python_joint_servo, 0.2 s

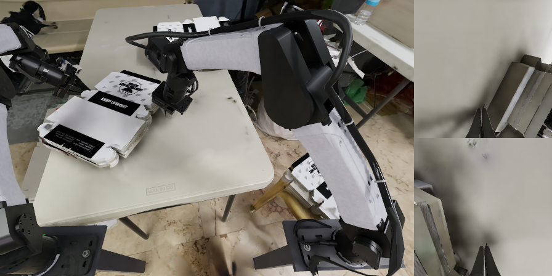R joints 45 142 119 -48 -7 71, 381 99 17, 15 32 -93, -39 -85 -36, 0. L joints 22 155 136 -80 43 10, 489 382 11, 14 -66 -74, 20 -71 68, 0. Camera -44 -9 460, 59 -3 -81, -3 -100 2
right.servo_j([0.782, 2.470, 2.073, -0.835, -0.114, 1.241])
right.gripper.move(0.000)
left.servo_j([0.377, 2.709, 2.381, -1.399, 0.746, 0.178])
left.gripper.move(0.000)

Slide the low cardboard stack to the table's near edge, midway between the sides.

right.servo_j([0.785, 2.480, 2.082, -0.838, -0.119, 1.245])
left.servo_j([0.379, 2.715, 2.407, -1.418, 0.761, 0.183])
